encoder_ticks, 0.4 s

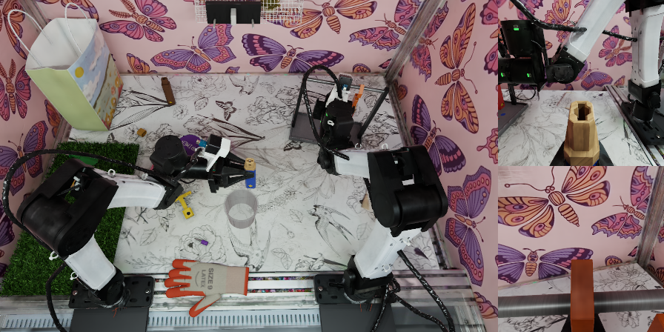R joints 11 105 48 51 25 2, 501 -286 188, 96 -25 -9, -25 -97 -2, 10. L joints -35 102 38 66 61 -6, 241 -38 209, -8 -100 4, -99 9 6, 20. Camera -93 -21 849, 47 -2 -88, -2 -100 2
2173,3243,2591,2634,2331,2076,10,1654,3208,2484,2804,2743,1977,20

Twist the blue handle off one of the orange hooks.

2174,3242,2572,2634,2322,2073,0,1654,3208,2484,2804,2743,1977,17
